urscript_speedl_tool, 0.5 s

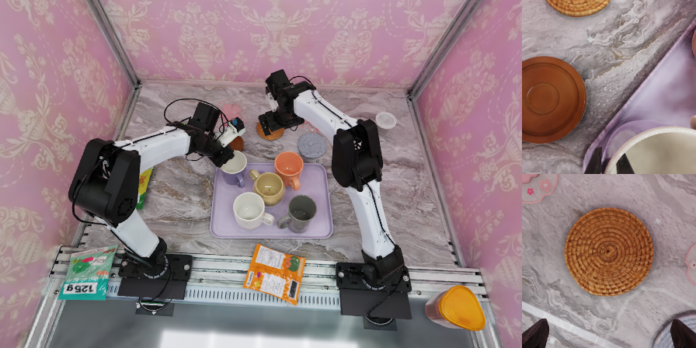R 57 760 621, -13 93 34, 92 -1 38, 93. L -105 759 503, 41 86 31, 64 -2 -77, 12. Camera 841, 0 87 49, 100 0 0

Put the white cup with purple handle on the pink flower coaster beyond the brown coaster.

speedl(in_tool([-0.001, 0.000, -0.001, 0.00, 0.00, 0.00]), a=5) # right
rq_move(1) # right
speedl(in_tool([0.012, -0.001, -0.016, 0.00, -0.01, -0.01]), a=5) # left
rq_move(255) # left
